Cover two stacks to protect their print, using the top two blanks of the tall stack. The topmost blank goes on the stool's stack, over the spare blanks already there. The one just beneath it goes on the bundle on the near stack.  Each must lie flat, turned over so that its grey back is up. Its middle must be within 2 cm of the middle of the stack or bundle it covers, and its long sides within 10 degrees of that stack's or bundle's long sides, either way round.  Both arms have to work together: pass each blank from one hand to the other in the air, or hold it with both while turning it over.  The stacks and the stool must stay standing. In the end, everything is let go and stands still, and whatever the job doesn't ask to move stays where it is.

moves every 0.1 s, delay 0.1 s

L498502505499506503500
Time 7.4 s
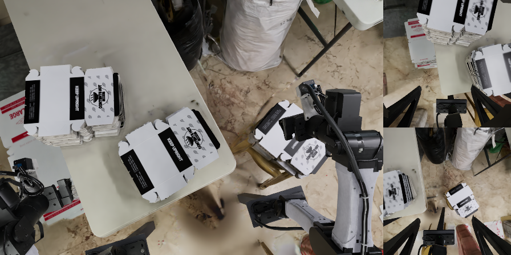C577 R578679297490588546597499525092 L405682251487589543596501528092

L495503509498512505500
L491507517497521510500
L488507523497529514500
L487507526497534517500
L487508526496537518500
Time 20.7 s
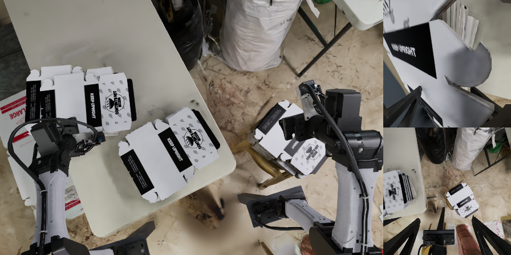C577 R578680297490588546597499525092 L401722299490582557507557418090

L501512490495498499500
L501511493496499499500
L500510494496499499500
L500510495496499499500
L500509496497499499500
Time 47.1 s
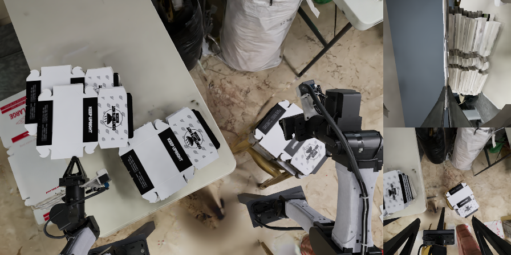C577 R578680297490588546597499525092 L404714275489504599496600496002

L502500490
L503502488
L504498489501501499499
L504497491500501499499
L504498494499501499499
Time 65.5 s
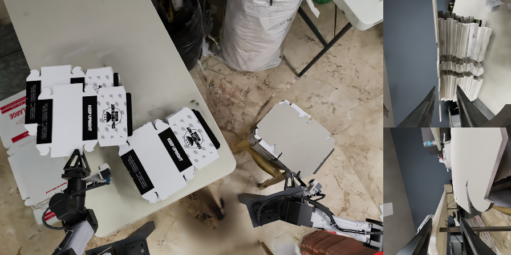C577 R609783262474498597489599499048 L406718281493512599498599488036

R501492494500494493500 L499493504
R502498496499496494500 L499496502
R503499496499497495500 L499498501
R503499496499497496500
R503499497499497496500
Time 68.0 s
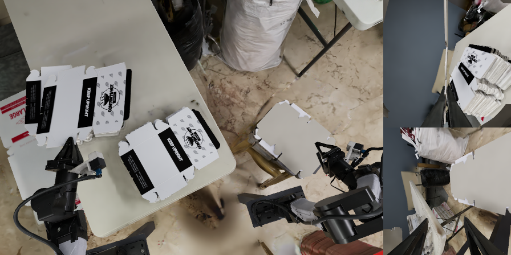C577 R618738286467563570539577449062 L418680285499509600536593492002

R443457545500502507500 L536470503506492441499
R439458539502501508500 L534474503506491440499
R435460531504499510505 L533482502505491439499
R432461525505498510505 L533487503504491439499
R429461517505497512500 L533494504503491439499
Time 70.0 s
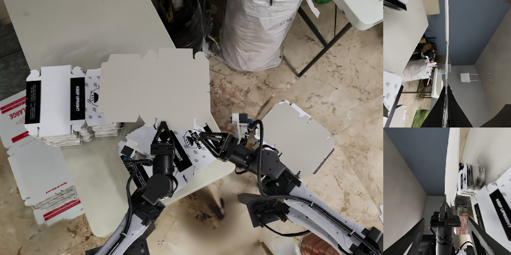C577 R507679284411502545502600500074 L482681295498503600504400503002

R492502499496499501500 L499502499
R492501498497499501500 L499503499
R492500498 L499504499
R492501498 L499504499
R494499499 L499504499
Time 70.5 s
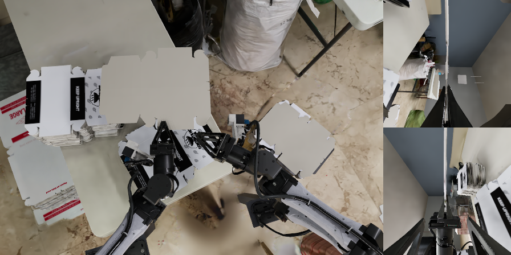C577 R506680284411503546502600497074 L482680295497502600500400502002

R496497499 L499504499
R498495500 L500504499
R499494500 L500504499
R499494500 L500504500
R499494500 L499504500
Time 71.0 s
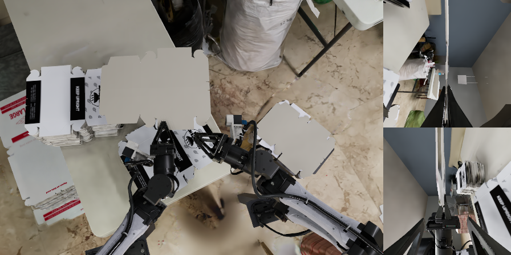C577 R506681283411504545502600495074 L482680295496502600500400502002

R499494500 L499504500
R500495501 L499503500
R500496500 L500502500
hold
hold
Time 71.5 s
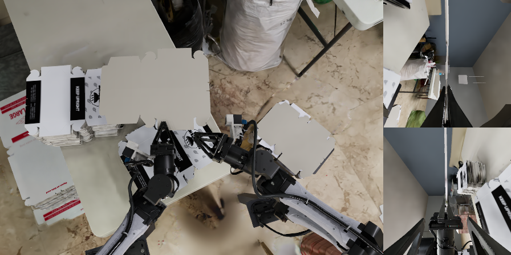C577 R505680283411503545501600496074 L482681295496502600501400502002

hold
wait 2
R497500506
R494500511
R491501516
R490502518
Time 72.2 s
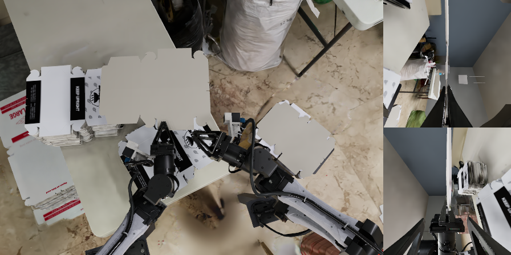C577 R503679285411503545501600496074 L482681295496502600501400503002

R492501518501500500500
R494501518
R496501514501500499488
R497501511501499499488
R500500506501499499476
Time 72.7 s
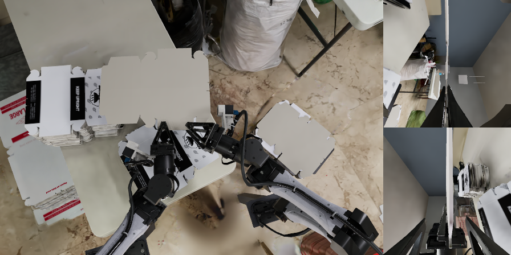C577 R499679291411502545501600496066 L482681295496502600501400503002

R502502503501500499481
R503502502501500499473
R503502503501500499481
R503502503501500499492
R503502503
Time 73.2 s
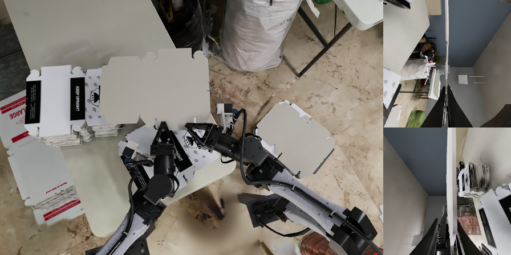C577 R499679291411502545501600496027 L482681295496502600501400503002

R503502503
R503502502
R502502501500500500474
R501502500500500500474
R501502500500500500493
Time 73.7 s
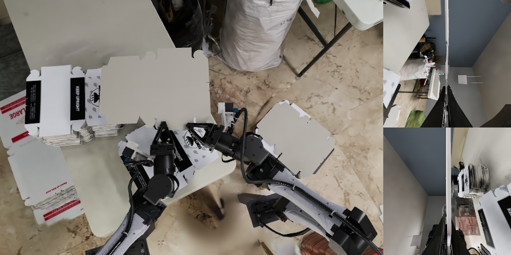C577 R499679292411502545501600497002 L482680295496502600500400502002

R501501500 L500502500
L500502500
L500502500
L500502500
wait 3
L500501500499500501527
L500501500499500501527
L500497500501500499516
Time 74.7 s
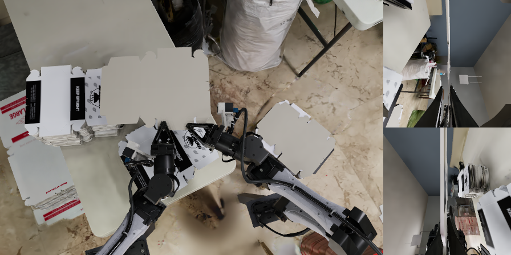C577 R500679292411501545500600498002 L482682295496505600504400505028

R500503499 L500494500502500497500
R499503499 L500494500502500496500
R499503499 L500495500502500496500
R500502499 L500494490502500496519
R500502499 L501494481501500497519
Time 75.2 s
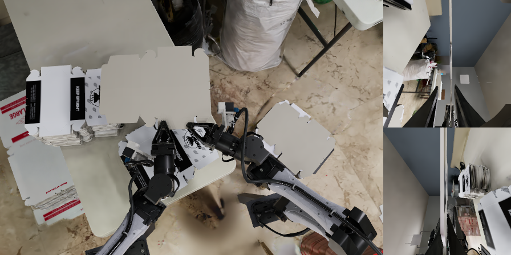C577 R500679292411501545500600498002 L482682295496504600503400504038

R500502499 L495489466502499497527
L487480455504497495519
R504503493499496499499 L475477453506495494523
R509505487499493498499 L468478456506493493515
R519508474499485495499 L462482461505492493507
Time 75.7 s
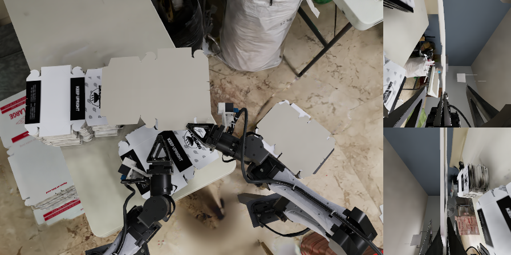C577 R501680291410504543503600496002 L478677279496499600499400499079

R527509463499479494499 L460483464505491493500
R530510454500474494499 L457485466506491492500
R529510448501470494499 L456487467506491491500
R526517449501469494499 L455490469506491491500
R525522450502470495499 L454491470507491491500
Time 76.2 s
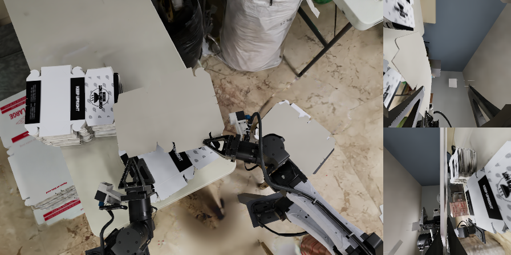C577 R514687277403517519515598491002 L462670265487490599488401489079

R518532459502475497499 L454494471507491491500
R513537468504480500499 L453496471507491491500
R507544480503486501499 L461498477506492493500
R503546488503491501499 L471500484505493495500
R501538494501495501499 L484502492502496497500
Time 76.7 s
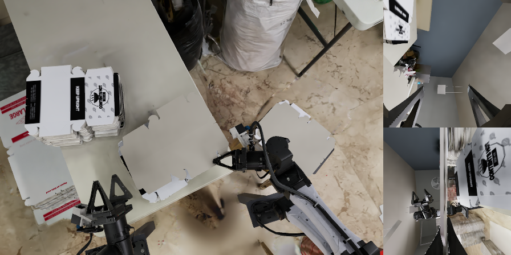C577 R520702267402519498519598497002 L445666254476482595478405476079

R501531496499497500499 L492502497500497499500
R501517498 L495501498
R501509499 L496501499
R501503500 L496501499
R500502500 L496501499
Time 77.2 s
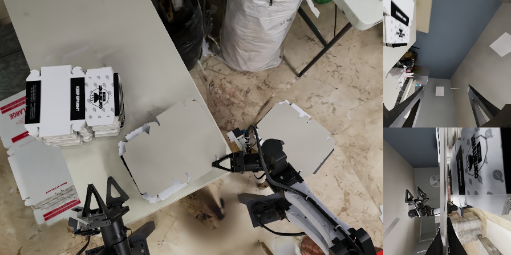C577 R520710266402519497519598497002 L444666253474481595478406475079

R500502500 L497501499
R500502500 L498501499
R501502499
R501502499
hold
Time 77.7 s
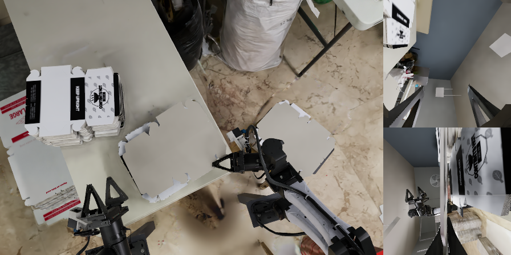C577 R520710266402519496519598497002 L443667253473482594478406475079

hold
hold
hold
R499504500
R499508500
R499512499
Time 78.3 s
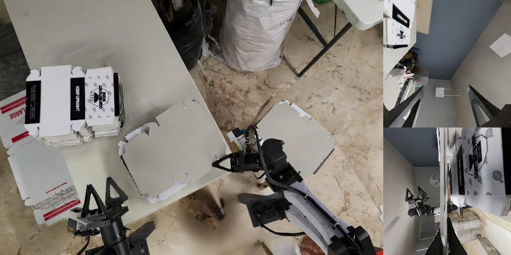C577 R520711266402518496518598498002 L443667253473482594478406475079

R499512498
R500515498
R501518499
R501521499498500499514
R502525499497500498506
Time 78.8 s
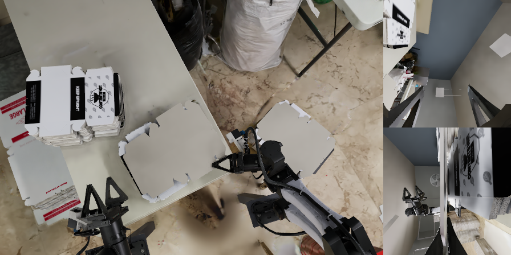C577 R520716266402517496517599500005 L443667253473482594478406475079

R503526499497501498500
R502522500
R501521499
R501523499497500498500
R502520499496501497512
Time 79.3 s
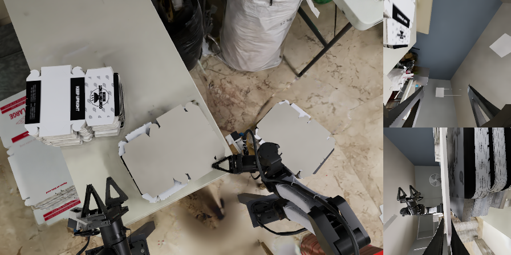C577 R520724266402517495517599500007 L443667253473482594478406475079

R502515499496501497512
R501506499499501499524
R500501500501500500519
R501501493501497500521
R503501485502493501513
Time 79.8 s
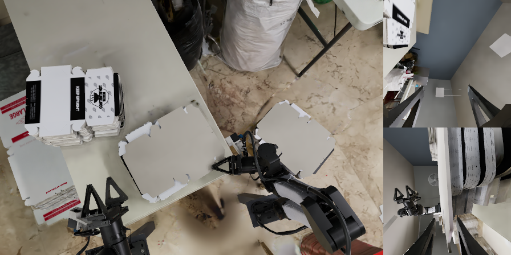C577 R521728265402518494518598498043 L443667253473482594478406475079

R505499478504490502506
R506495473506487504500
R504482477510486509500
R503473482513486512500
R504469484514487512500
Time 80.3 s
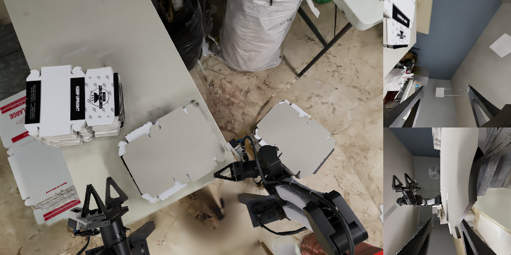C577 R523726258402514483513599507048 L443667253473482594478406475079

R504468483515487512500
R503476488511490509500
R501487493505494504500
R500494497501497501500
R500494500
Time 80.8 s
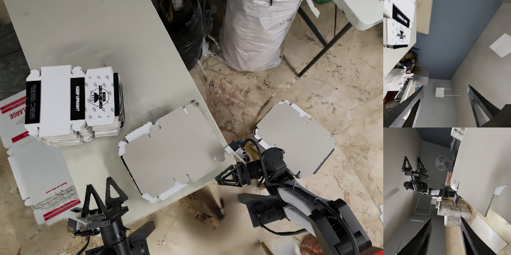C577 R524718253404506472500598521048 L443667253473482594478406475079

R499494502
R499495502
R498495503
R498495503
R498496503
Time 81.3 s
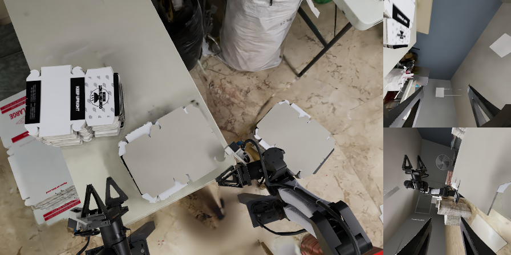C577 R524718252404506471499598521048 L443667253473482594478406475079

R499497503
R499498502
hold
hold
hold
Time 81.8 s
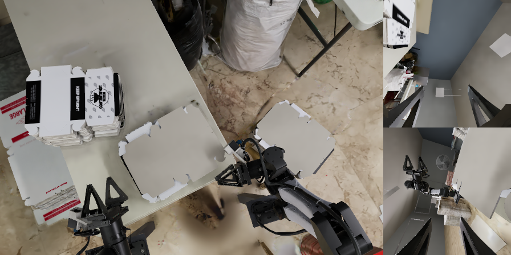C577 R524717253404506471499598522048 L443667253473482594478406475079

hold
hold
hold
hold
hold
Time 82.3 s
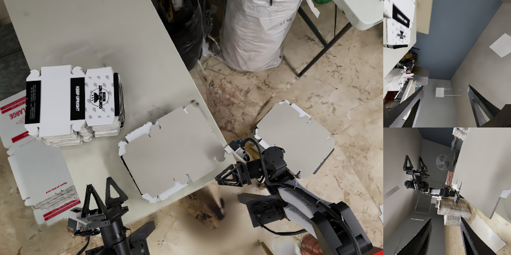C577 R524717253404505471499597522048 L443667253473482594478406475079

hold
hold
hold
hold
hold
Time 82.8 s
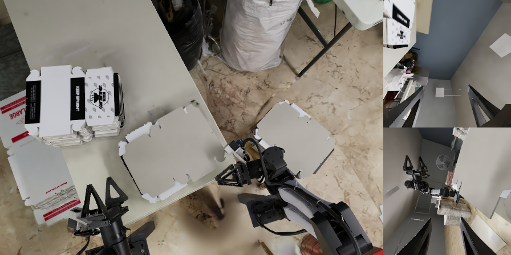C577 R524717253404506471499598522048 L443667253473482594478406475079

done
